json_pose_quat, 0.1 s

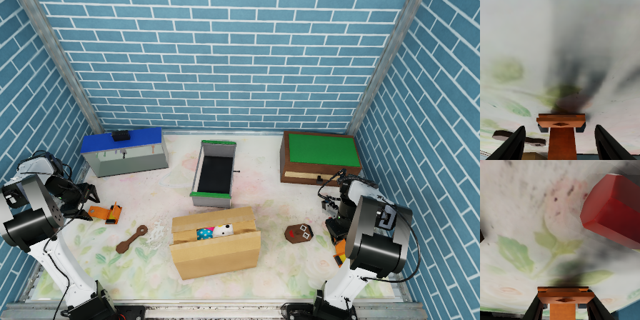R 221 -405 34, -23 -7 -97, 29 -96 0, 39. L 327 445 45, -1 -31 -95, 100 -1 -1, 68. Camera -132 -48 875, 64 -2 -77, -1 -100 2
{"right": {"position": [0.221, -0.405, 0.034], "rotation": [0.017, 0.982, 0.148, -0.120], "gripper": 0.039}, "left": {"position": [0.327, 0.445, 0.045], "rotation": [0.108, 0.702, 0.694, -0.115], "gripper": 0.068}}

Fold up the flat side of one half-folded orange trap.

{"right": {"gripper": 0.000}, "left": {"position": [0.328, 0.439, 0.037], "rotation": [0.109, 0.699, 0.698, -0.111]}}
